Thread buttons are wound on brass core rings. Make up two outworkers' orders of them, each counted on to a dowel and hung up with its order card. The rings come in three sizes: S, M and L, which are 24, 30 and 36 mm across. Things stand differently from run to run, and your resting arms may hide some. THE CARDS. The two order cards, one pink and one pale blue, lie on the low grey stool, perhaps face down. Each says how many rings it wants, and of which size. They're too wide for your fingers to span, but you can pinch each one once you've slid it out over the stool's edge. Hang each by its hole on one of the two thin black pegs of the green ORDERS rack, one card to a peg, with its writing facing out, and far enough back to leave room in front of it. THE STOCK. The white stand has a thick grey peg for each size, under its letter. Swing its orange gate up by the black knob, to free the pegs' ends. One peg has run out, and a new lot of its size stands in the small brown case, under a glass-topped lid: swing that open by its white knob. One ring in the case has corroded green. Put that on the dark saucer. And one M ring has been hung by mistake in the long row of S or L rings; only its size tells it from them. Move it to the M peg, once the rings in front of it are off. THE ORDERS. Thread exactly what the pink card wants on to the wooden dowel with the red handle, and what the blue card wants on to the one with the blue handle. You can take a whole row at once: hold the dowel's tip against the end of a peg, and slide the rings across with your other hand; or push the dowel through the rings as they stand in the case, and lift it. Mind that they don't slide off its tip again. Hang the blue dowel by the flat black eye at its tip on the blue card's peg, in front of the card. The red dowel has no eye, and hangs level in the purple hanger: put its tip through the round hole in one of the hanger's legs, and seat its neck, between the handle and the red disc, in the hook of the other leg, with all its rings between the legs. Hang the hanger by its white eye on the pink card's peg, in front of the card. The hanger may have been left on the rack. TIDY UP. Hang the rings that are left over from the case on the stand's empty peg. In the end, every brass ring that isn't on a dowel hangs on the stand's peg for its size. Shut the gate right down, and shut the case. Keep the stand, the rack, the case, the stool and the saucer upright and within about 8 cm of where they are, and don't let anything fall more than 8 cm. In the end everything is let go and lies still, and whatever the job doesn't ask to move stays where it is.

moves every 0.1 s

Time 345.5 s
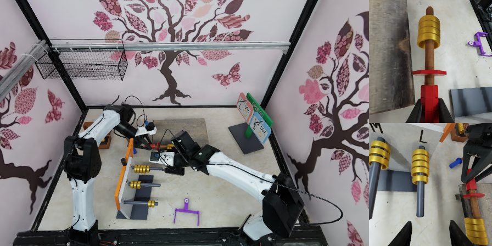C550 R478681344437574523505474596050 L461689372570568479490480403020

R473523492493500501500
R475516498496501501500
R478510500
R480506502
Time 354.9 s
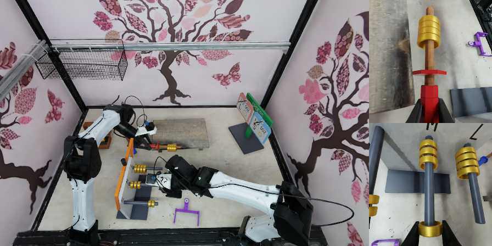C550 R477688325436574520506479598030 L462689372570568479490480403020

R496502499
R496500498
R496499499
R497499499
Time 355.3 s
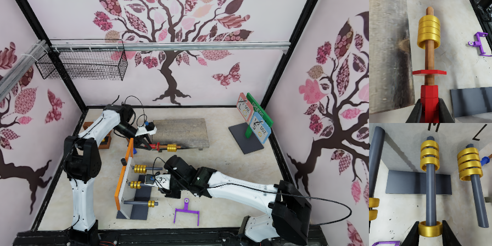C550 R476688325436574519505479598030 L462689372570568479490480403020

hold
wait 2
R497500500
R495499501
R491499502
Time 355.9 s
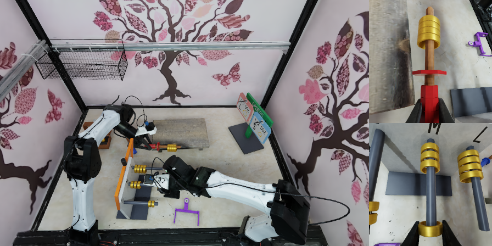C550 R475688325436574519505479598030 L462689372570568479490480403020

R488499502
R489500500
R491501500
R496502500
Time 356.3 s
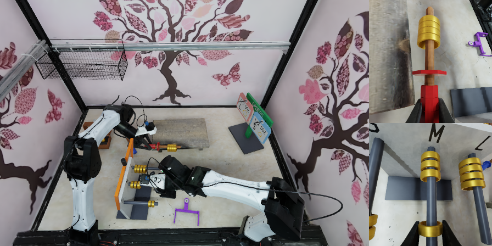C550 R471688325436574519505480598030 L462689372570568479490480403020

R499502500
R500501500500500500522
R500501500500500500522
R501501500500500500514
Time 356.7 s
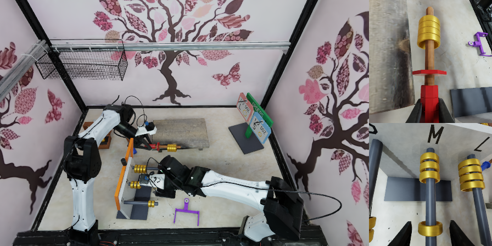C550 R471688325435574519505479598050 L462689372570568479490480403020

hold
R501502499
R501502499
R501502499
R502502499
R509501497498500497500
R516499494497499496500
R525490493497499495500
R531480492497498496500
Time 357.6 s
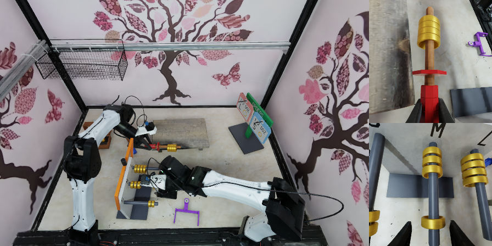C550 R474688324437576518505481598050 L462689372570568479490480403020

R534469499498495497500
R534463507499493498500
R520473519501495500500
R507486525502497501500
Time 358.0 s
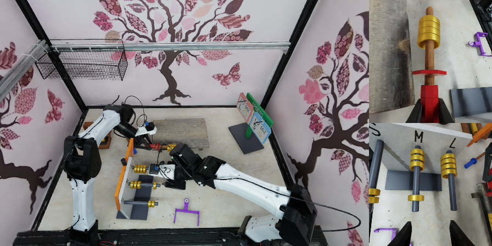C550 R481677330436574520505479598050 L462689372570568479490480403020

R496497529502498502500
R493501525502499502500
R485509523
R480515520501498502500
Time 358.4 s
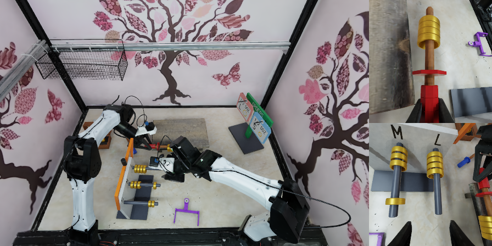C550 R479680338437575521507478597050 L462689372570568479490480403020

R479516518
R476518515500499501500
R474516512
R473510509501499502500
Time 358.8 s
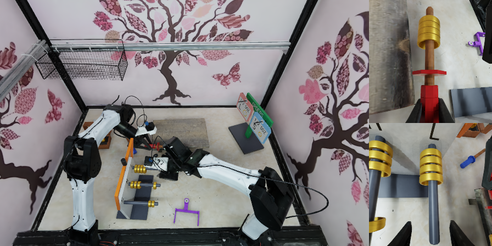C550 R473688342438576520506479598050 L462689372570568479490480403020

R474508506
R476502504
R477499504500501501500
R477497504
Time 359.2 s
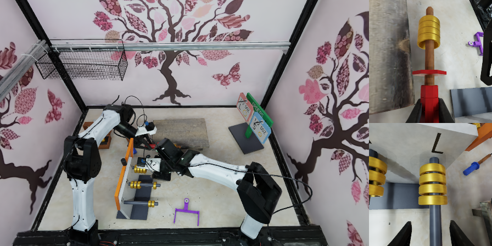C550 R465691343437575519505479598050 L462689372570568479490480403020

R479498503
R484499502
R488500502500500500500
R490500502
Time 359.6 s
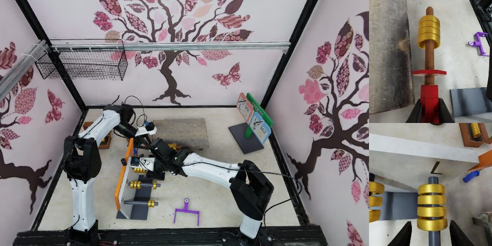C550 R460690343437575520505479598050 L462689372570568479490480403020

R491500502
R490500501
R490500501
R491500501
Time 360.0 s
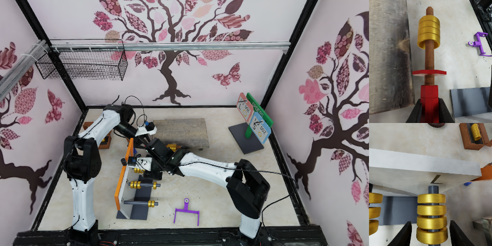C550 R457690343436575519505479598050 L462689372570568479490480403020

R493500501
R496500501
R498500501
hold
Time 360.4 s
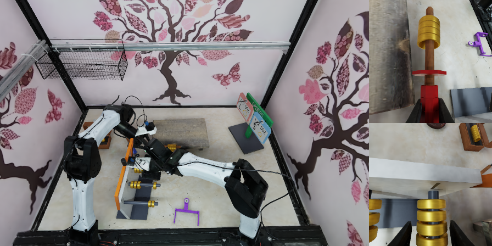C550 R456690343436575520505479598050 L462689372570568479490480403020

hold
R499500501499500499495
R500501500499500499495
R501502499499500499490
R503503498499500498490
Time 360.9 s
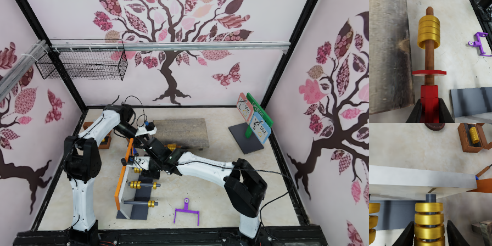C550 R455689344436574520506479598041 L462689372570568479490480403020

R502503498499500499490
R502502499499500499490
R501501499500500499490
R501502499500500499495
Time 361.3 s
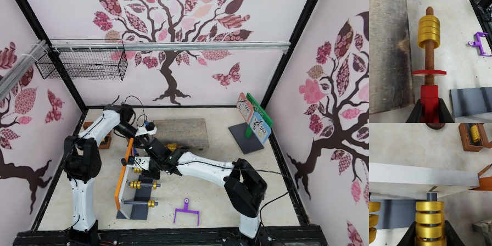C550 R455690344436575520506479598036 L462689372570568479490480403020

R501501499500500499495
R503501500500500499495
R505500500499500499505
R508498500
R510496500
R515495499500499499500
R520494498
R526495497
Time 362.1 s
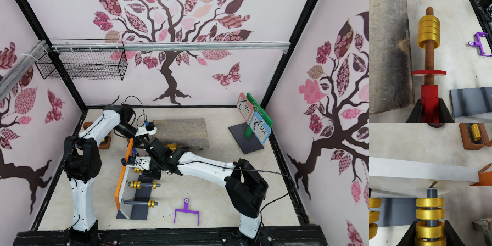C550 R457690343437576520506479598036 L462689372570568479490480403020

R530495497
R530495497
R527495497
R522494497501498502500
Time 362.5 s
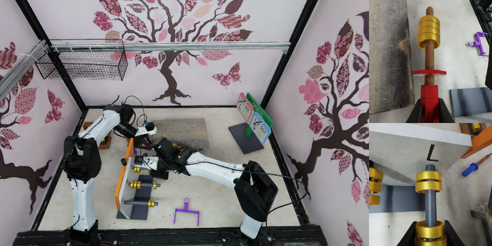C550 R465690343439576520506480598036 L462689372570568479490480403020

R518494497501497502500
R516494497501497502500
R515494497501497502500
R515494497501498502500
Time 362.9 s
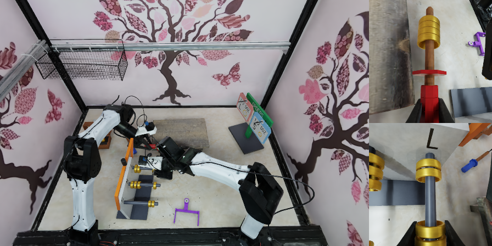C550 R468690343439577519506480598036 L462689372570568479490480403020

R514494497
R511494497501498502500
R509494497501498502500
R509494498501498503500
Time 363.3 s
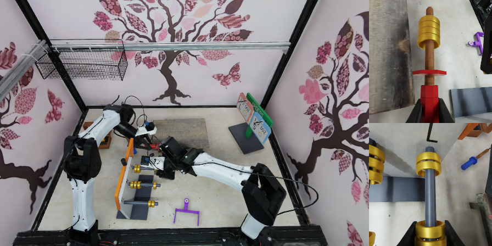C550 R470690343439577520506480598036 L462689372570568479490480403020

R508494498501499503500
R507494498501499503500
R505494498501498502500
R504494498501498502500
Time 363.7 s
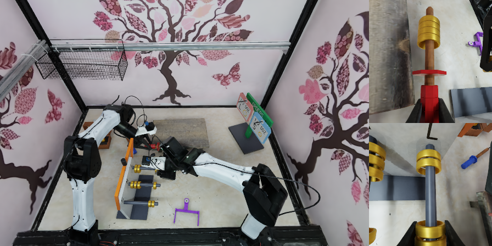C550 R471690343439577519506480598036 L462689372570568479490480403020

R504494498501498502500
R504494498
R502494499
R500495500
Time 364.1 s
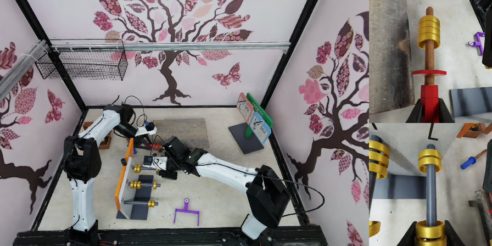C550 R473688343438576519505479598036 L462689372570568479490480403020

hold
hold
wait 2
R503501500
R506500499
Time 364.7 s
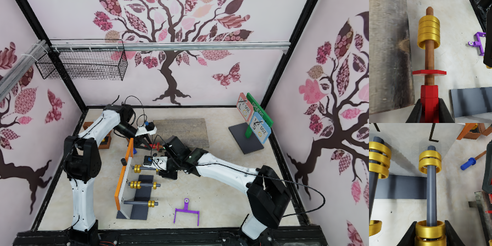C550 R473688343437576519504479598036 L462689372570568479490480403020

R511501498
R515499498
R519498498500498501500
R522498497
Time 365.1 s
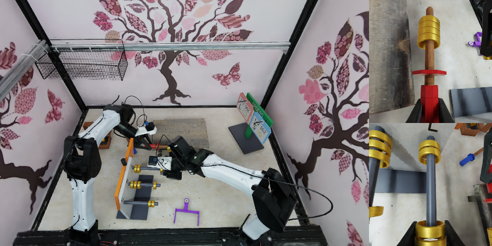C550 R478688343437575519505479598036 L462689372570568479490480403020

R527500499501497499500
R530502501503497498500
R532501511506497496500
R532500520509497495500
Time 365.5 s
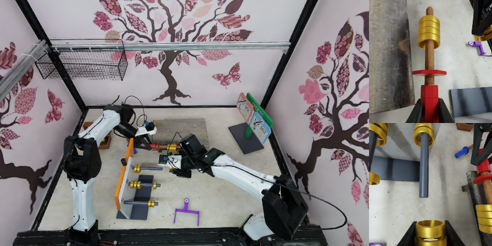C550 R488687346438575522505475597036 L462689372570568479490480403020

R522501517507497496500
R520501520508498496500
R520500523508499496500
R521499525508499497500
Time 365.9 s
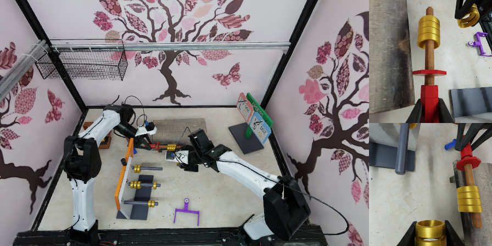C550 R495687353440575529504467594036 L462689372570568479490480403020

R524497531509500496500
R521496531510500496500
R517496530509499497500
R509496523507499498500
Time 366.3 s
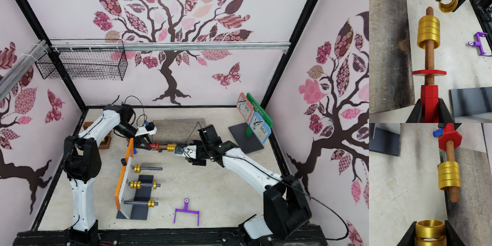C550 R504687361444575536505460592036 L462689372570568479490480403020

R503495524507499498500
R500495523507499499500
R499495524507500499500
R495496521506501500500
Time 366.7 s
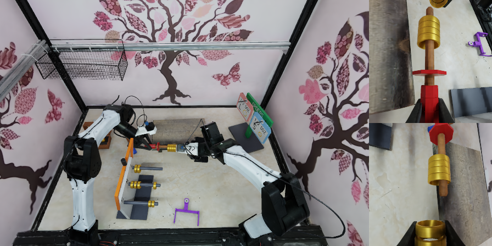C550 R506686365445574538503456590036 L462689372570568479490480403020

R490497517504501500500
R487497515504501500500
R487497515503502499500
R486498513503502499500
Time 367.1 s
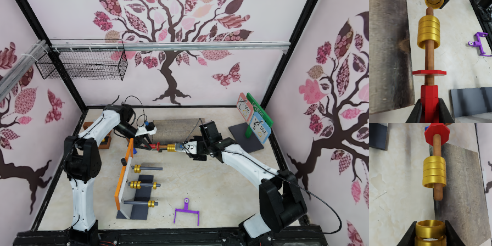C550 R504686367445573539503454589036 L462689372570568479490480403020

R487498512502502500500
R489499511
R490498510
R491498510
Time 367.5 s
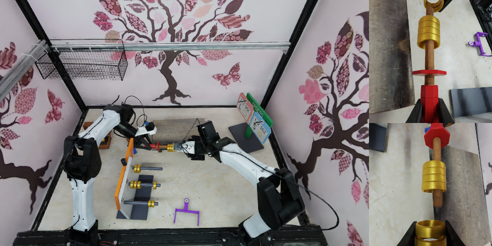C550 R502687367445573539502454589036 L462689372570568479490480403020

R492497509
R494497510
R494498509
R494498509
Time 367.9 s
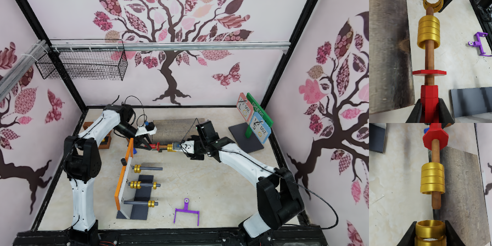C550 R502686368445573540503454589036 L462689372570568479490480403020

R495498508
R497498505
R499499503
hold
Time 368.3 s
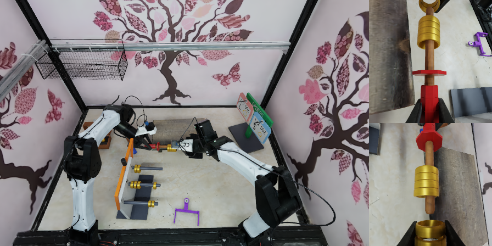C550 R501686370445573542505453588036 L462689372570568479490480403020

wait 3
R497500501
R494500502
R490501502500500501500
R487502501
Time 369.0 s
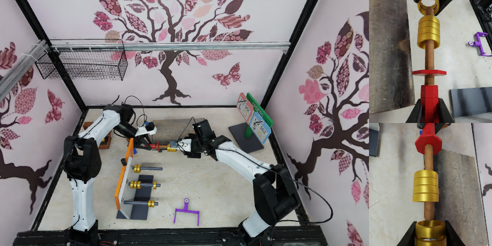C550 R498686370445573541504453588036 L462689372570568479490480403020

R486502501
R485502502
R485501503
R486500503
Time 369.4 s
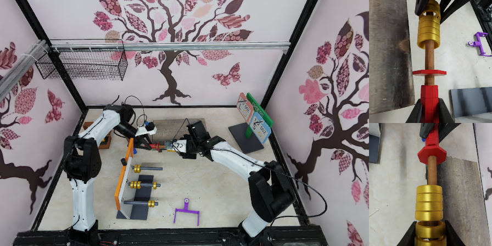C550 R493688370445573541504453588036 L462689372570568479490480403020

R486500503
R488500503
R489500503
R493500502
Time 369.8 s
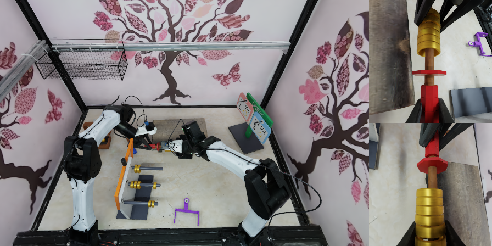C550 R489688370445573541504453588036 L462689372570568479490480403020

R493500502
R492500502
R491501502
R492501501
